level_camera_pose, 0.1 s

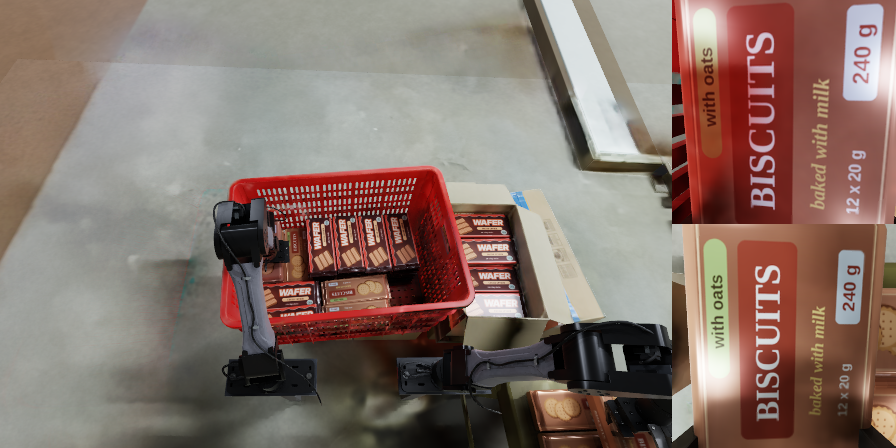R 610 890 -4, 2 94 -34, -100 0 -4, 72. L -222 1091 486, -14 95 29, 99 10 12, 82. Camera 1480, 0 88 48, 100 0 0
R652722249502594466400500496072 L445773371486595529599510512082

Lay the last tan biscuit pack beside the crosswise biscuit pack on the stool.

R653726249501594466400500496067 L446772373492595532599505511083
